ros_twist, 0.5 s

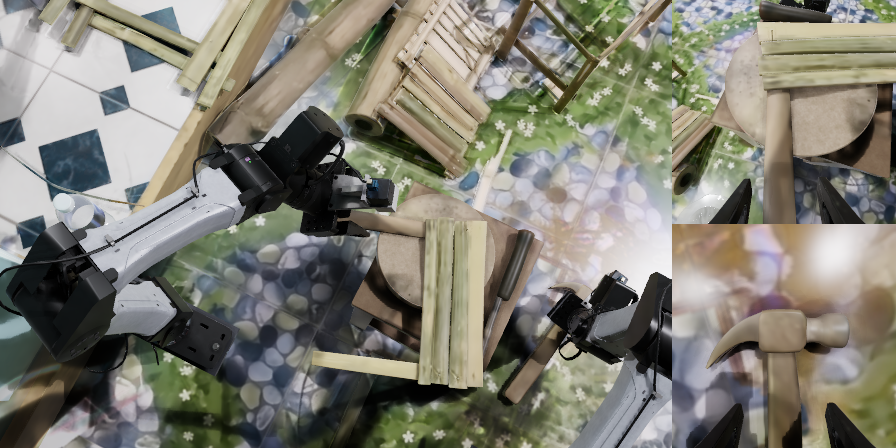R 362 -348 55, 31 -8 -95, -24 -97 0, 61. L 264 94 442, 18 -68 -71, -96 -28 2, 48. Camera 33 27 1363, 21 10 -97, 44 -90 0

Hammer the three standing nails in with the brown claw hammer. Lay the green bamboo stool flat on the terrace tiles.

right_twist: {linear: {x: 0.001, y: 0.001, z: -0.063}, angular: {x: 0.00, y: 0.00, z: 0.00}}
right_gripper: {position: 0.062}
left_twist: {linear: {x: -0.001, y: -0.006, z: -0.049}, angular: {x: 0.00, y: 0.01, z: 0.00}}
left_gripper: {position: 0.048}
